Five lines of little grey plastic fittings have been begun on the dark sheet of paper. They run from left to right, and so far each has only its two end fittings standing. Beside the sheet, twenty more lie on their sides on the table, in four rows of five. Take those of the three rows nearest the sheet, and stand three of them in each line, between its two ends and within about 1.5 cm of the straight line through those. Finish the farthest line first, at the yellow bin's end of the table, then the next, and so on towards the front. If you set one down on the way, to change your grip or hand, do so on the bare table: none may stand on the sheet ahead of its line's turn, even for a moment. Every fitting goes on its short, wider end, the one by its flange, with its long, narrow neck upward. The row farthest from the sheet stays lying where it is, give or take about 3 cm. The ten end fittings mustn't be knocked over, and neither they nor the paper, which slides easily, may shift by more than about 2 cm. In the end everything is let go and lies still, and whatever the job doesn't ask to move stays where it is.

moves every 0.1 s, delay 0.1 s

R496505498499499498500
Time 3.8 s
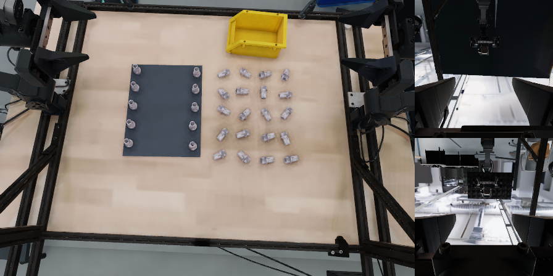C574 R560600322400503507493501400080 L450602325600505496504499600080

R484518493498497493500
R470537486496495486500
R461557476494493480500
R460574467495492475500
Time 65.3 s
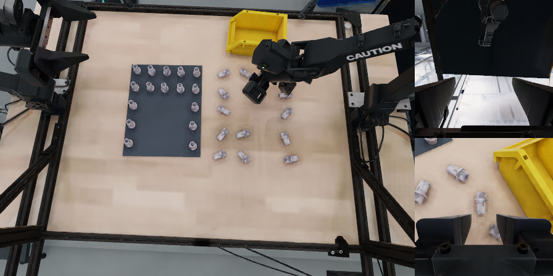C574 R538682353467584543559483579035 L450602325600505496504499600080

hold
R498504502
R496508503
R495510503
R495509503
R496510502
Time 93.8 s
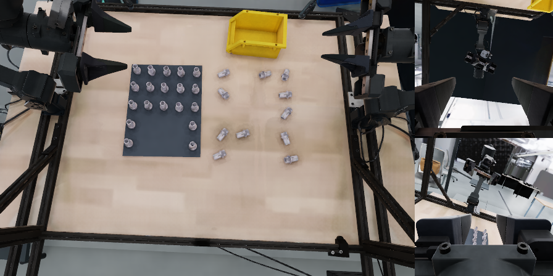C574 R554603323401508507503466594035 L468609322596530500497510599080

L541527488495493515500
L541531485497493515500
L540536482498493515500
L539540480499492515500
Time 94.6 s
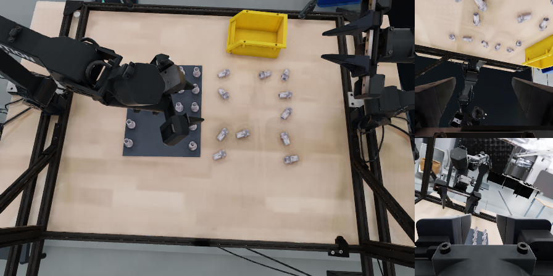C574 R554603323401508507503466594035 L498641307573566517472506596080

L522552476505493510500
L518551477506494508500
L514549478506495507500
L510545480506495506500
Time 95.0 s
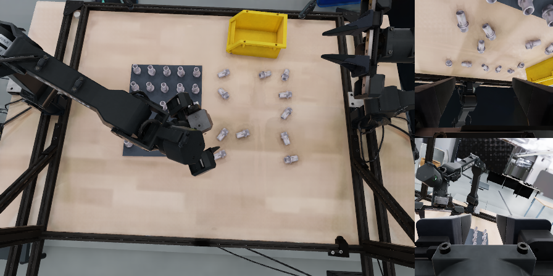C574 R554603323401508507503466594035 L506662297562573529463494593080

L507540483505496505500
L504535487505497503500
L503529489504498502500
L502521492503498502500
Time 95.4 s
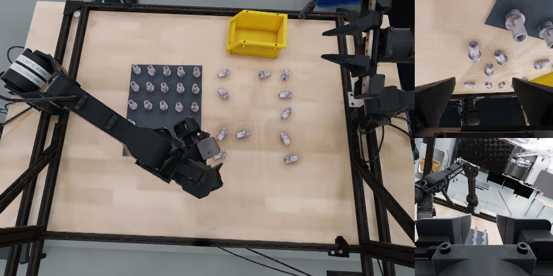C574 R554603323401508507503466594035 L508677291556574537460485590080

L501512496502498501500
L500504499
hold
hold
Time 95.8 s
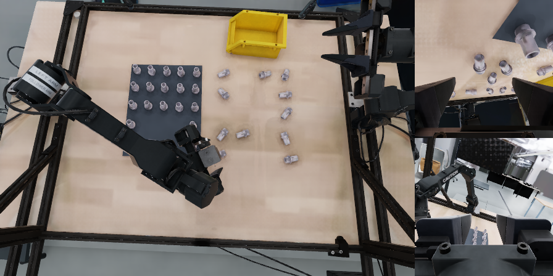C574 R554603323401508507503466594035 L508682289554574540458482589080

hold
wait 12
L500502500500500500460
L501504500500500500460
L501505501500500501467
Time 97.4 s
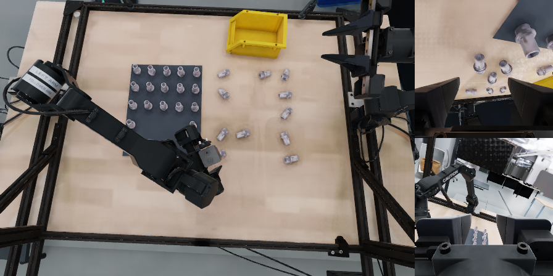C574 R554603323401508507503466594035 L508682289554574540458482589058

L501505500500500501487
L501505500
L500505500
L500506500
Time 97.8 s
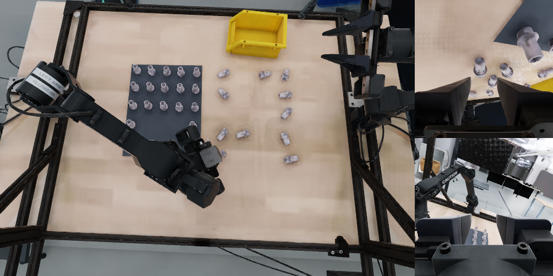C574 R554603323401508507503466594035 L508684289554574541458482589036

L500506500
L501506501
L501505501
L500505500
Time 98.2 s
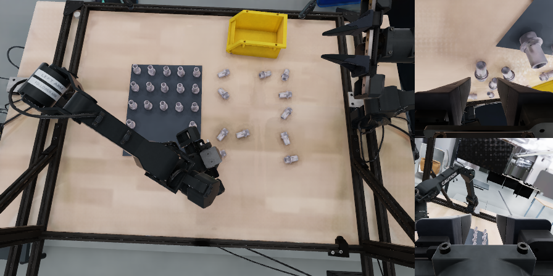C574 R554603323401508507503466594035 L508686289554574541458482589036

L500505500
L500506500
L500506500
L500506500
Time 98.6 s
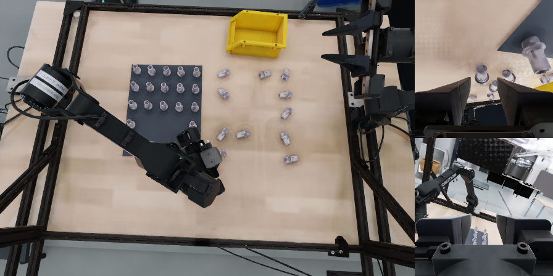C574 R554603323401508507503466594035 L509687289554574541458482589036

L500505500
L500506500
L501506500
L500504500
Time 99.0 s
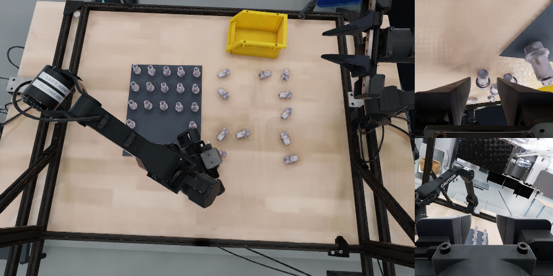C574 R554603323401508507503466594035 L509689289554574541458482589036

L500503500
L500505500
L500505500
L499506501
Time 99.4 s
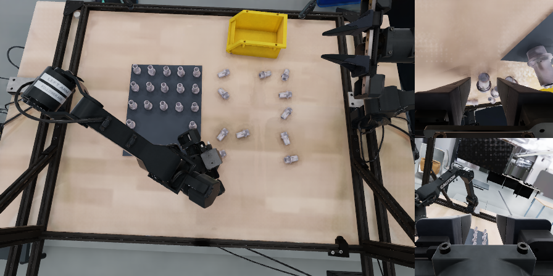C574 R554603323401508507503466594035 L509691289554574541458482589036

L500503500
L500500500
hold
hold
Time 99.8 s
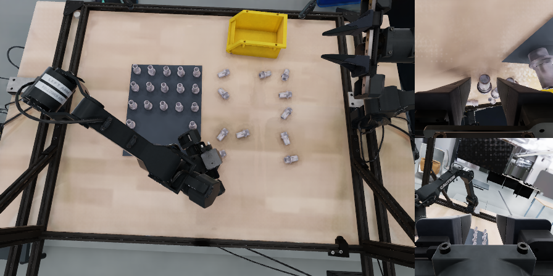C574 R554603323401508507503466594035 L509691289554574540457483589035

hold
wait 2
L500499500500500499500
L500498500500500499471
L500499500500501500471
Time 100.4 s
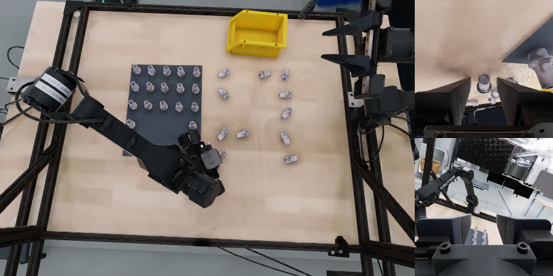C574 R554603323401508507503466594035 L509691289554574540457483589030

L500493500500500500483
L500488500500500499493
L495467504505506499493
L491449508510513499493
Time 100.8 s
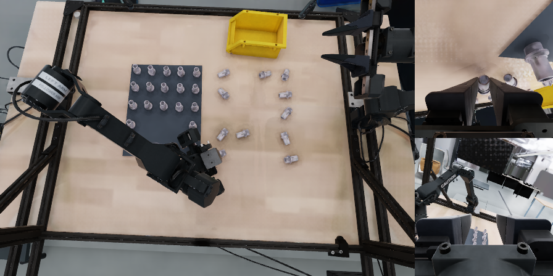C574 R554603323401508507503466594035 L508688290555573540459482589015

L488440509514516499490
L488440510514516499490
L487441510513516499490
L487441510513516499490
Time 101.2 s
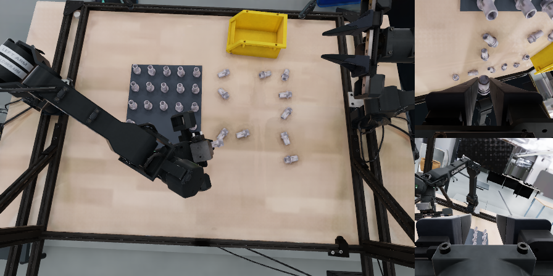C574 R554603323401508507503466594035 L505664293565566538479467592015

L488441509514516499490
L488441509514516499490
L492465506508509500490
L498487503502503500490
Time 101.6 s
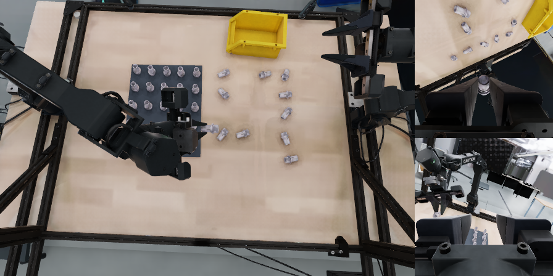C574 R554603323401508507503466594035 L501642296573559534499451587014

hold
hold
hold
hold
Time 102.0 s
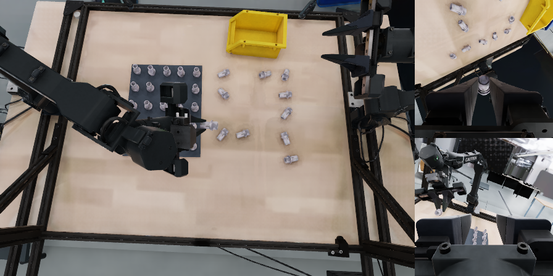C574 R554603323401508507503466594035 L501640297573559533500451587015

hold
L498505501504500502490
L494520505513501510490
L488537510524504519490
L481549516535507529490
L475552520543510536490
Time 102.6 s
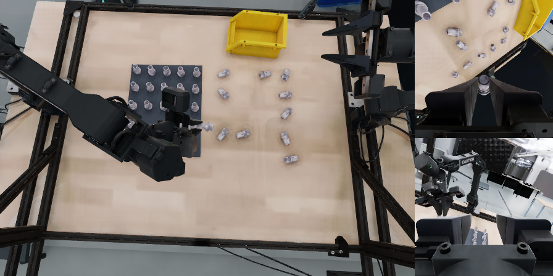C574 R554603323401508507503466594035 L497650299565562545513433573015

L472549522548512541490
L472540522549515543490
L474531519549517544490
L480522516544517542490
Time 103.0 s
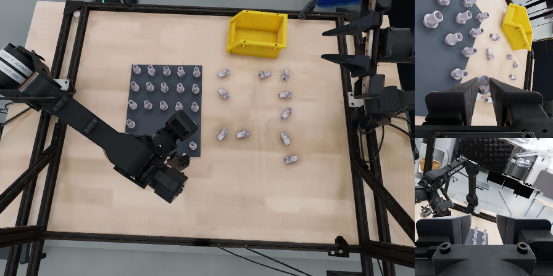C574 R554603323401508507503466594035 L487668308544551574564424514015

L486516511538515536490
L491510506529511528490
L495505503518507518490
L498502501507503507490
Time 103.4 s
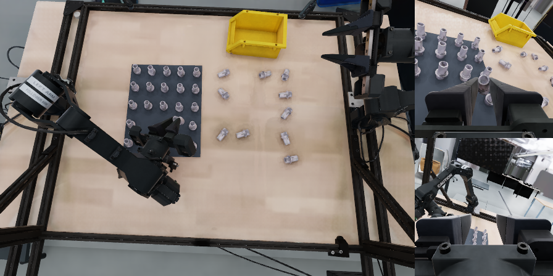C574 R554603323401508507503466594035 L481674312541530586588464471015

hold
hold
hold
hold
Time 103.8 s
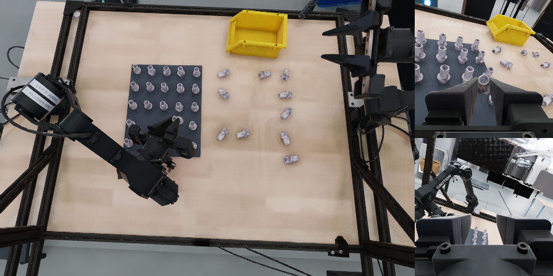C574 R554603323401508507503466594035 L481674312542529586589468468015

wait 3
L500506499497502508490
L500511500494503515490
L500515500493505519490
L500515500493505520490
L500515500493505520490
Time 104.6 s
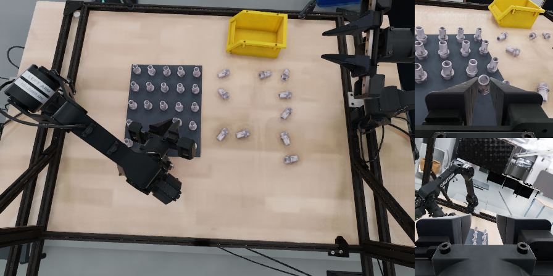C574 R554603323401508507503466594035 L481679312538542582592484465015

L500514499492505519490
L500512499495503511490
L500510499498501504490
L500506499500500500521
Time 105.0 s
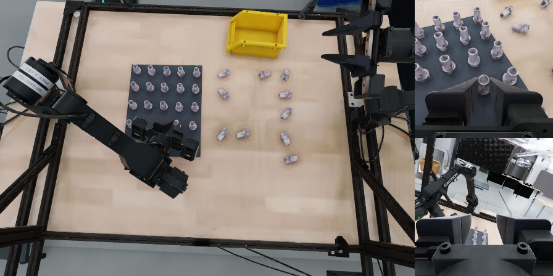C574 R554603323401508507503466594035 L481684313532556577592500461015

L500503500500500500521
L500495500500500500516
L500488500
L505467498496499505500
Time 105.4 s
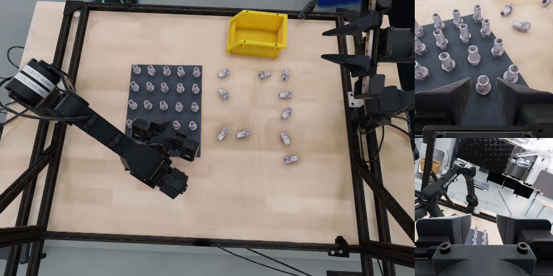C574 R554603323401508507503466594035 L481684312532556577592501462034

L510450496493499511500
L508463498494499508500
L502488499498500503500
hold
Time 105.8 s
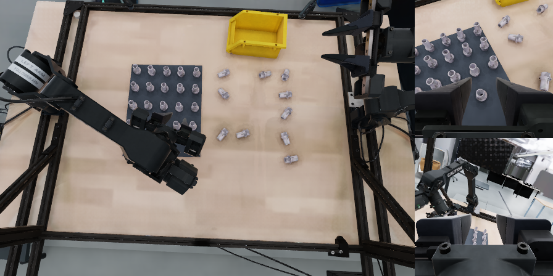C574 R554603323401508507503466594035 L483670312524563574592508463034

hold
hold
hold
L504501498500501501500
L515505495498503503500
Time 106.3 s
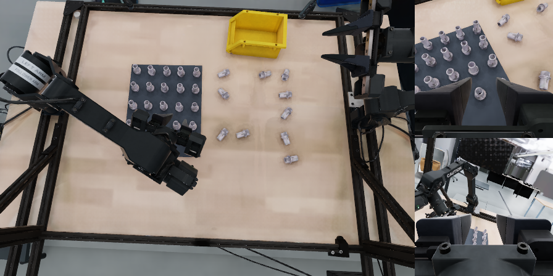C574 R554603323401508506503466594035 L484671311525563574592507463034

L528510490496506506500
L539514487495509508500
L546516486495510507500
L547517488495512507500
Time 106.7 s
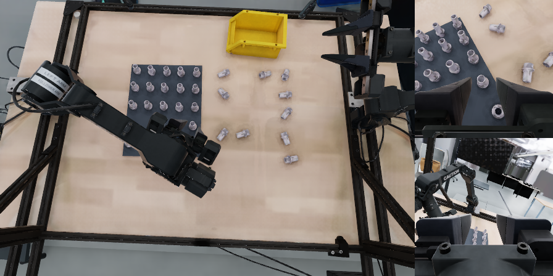C574 R554603323401508506503466594035 L495675307525569568588513454034

L543517490495512506500
L534514492496510505500
L522508496498506503500
L509504498
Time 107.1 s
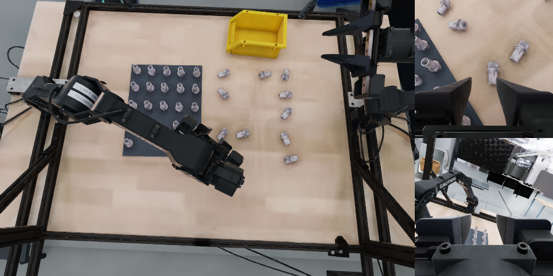C574 R554603323401508506503466594035 L510682303528575560579517441034

L502501499
hold
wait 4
L501505501
L502510501500501500500
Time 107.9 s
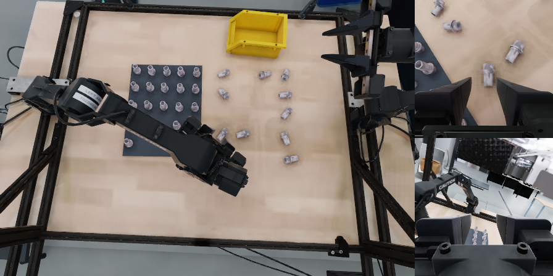C574 R554603323401508506503466594035 L512683303529575559578517440034

L502513501
L501514501
L501513501
L501513501
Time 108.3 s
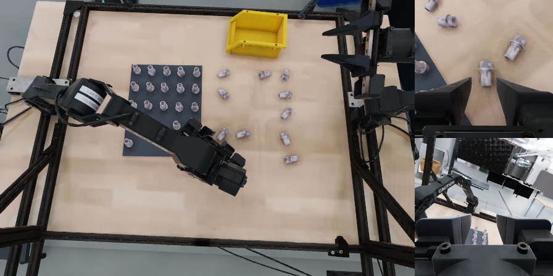C574 R554603323401508506503466594035 L512688303529575559578517439034

L501509500500500500473
L500504500500500500473
L500495500500500500484
L500489500500500500493
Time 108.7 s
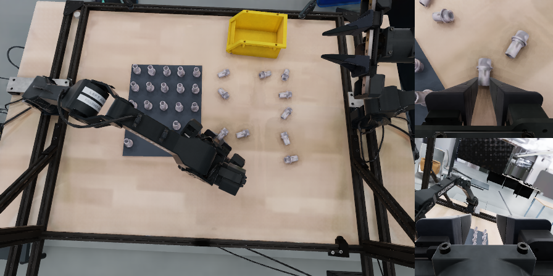C574 R554603323401508506503466594035 L512691304529575559578517440015

L483474503499493495492
L465463507498486491492
L473476505499489493490
L491492502500496498490
